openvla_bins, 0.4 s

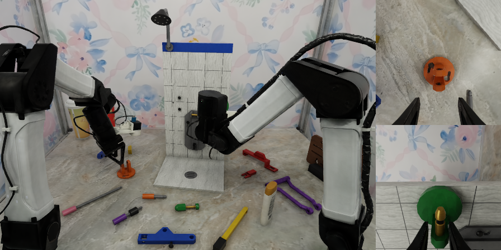R 87 -55 769, 22 -39 89, -1 91 40, 26. L -235 107 777, 21 83 52, 59 32 -74, 49. Camera 484, 1 -92 -40

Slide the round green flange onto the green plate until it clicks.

127 127 128 129 126 127 127 128 128 128 128 128 128 136
